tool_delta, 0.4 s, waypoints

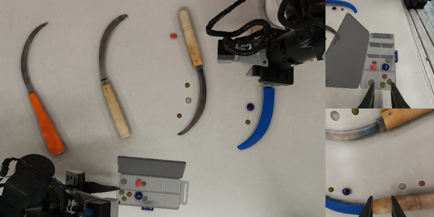R 209 624 128, -22 97 -6, 7 7 100, 25. L -77 627 -133, 83 55 -3, -3 -2 -100, 24. Camera 676, 3 100 7, 100 -4 0

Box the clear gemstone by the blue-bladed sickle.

R495531503494482498499 L504500501499503502501
